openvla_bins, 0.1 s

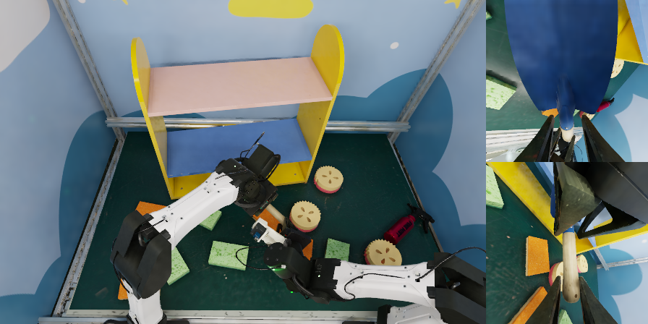R 117 175 811, -5 -54 84, 54 -73 -43, 24. L 65 120 833, 35 38 86, 69 -73 4, 38. Camera 895, 2 -62 -78

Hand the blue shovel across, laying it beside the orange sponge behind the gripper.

128 128 128 128 128 128 0 128 128 128 128 128 128 0
